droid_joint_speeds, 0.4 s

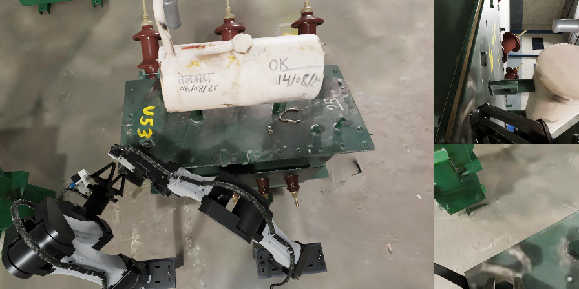R joints 53 129 83 13 -9 0, 340 268 17, 37 76 -53, 87 -48 -9, 15. L joints 39 112 14 86 67 -79, 315 287 38, 87 -48 -8, 7 -4 100, 91. Camera 58 -22 803, 38 -2 -92, -10 -100 -1

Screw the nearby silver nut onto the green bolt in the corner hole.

[0.01, 0.03, 0.01, -0.02, -0.02, 0.00, 1.00, 0.00, 0.00, 0.00, 0.00, 0.00, 0.00, 0.03]
